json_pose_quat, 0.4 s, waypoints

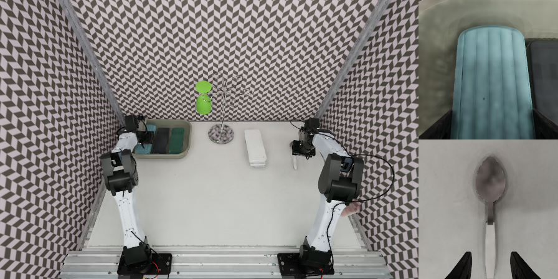R 480 -396 58, 31 -7 -95, -19 -98 1, 43. L 596 417 43, 62 0 -79, 1 -100 1, 80. Camera -117 57 897, 63 0 -77, 0 -100 0
{"right": {"position": [0.480, -0.396, 0.058], "rotation": [0.019, 0.982, -0.091, 0.162], "gripper": 0.043}, "left": {"position": [0.596, 0.417, 0.043], "rotation": [0.001, 0.945, 0.005, 0.326], "gripper": 0.080}}

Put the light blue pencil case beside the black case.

{"right": {"gripper": 0.042}, "left": {"position": [0.598, 0.415, 0.034], "rotation": [0.001, 0.945, 0.005, 0.328], "gripper": 0.093}}
